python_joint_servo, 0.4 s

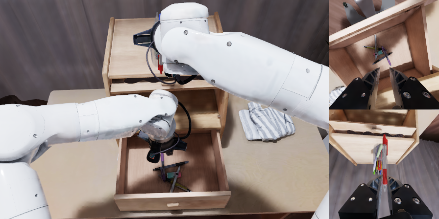R joints 48 -67 -17 -89 -14 -23 60, 546 17 560, 79 15 -59, -15 99 6, 9. L joints -21 -67 25 -99 4 -35 -63, 404 21 207, 9 -1 -100, 32 95 2, 20. Camera 9 -3 983, 58 2 -81, 0 -100 -3
right.servo_j([0.832, -1.163, -0.292, -1.560, -0.247, -0.402, 1.055])
right.gripper.move(0.009)
left.servo_j([-0.358, -1.175, 0.439, -1.731, 0.074, -0.613, -1.102])
left.gripper.move(0.020)

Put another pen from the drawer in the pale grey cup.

right.servo_j([0.804, -1.208, -0.301, -1.461, -0.418, -0.411, 0.931])
right.gripper.move(0.000)
left.servo_j([-0.238, -1.309, 0.416, -1.570, 0.046, -0.664, -1.124])
left.gripper.move(0.019)
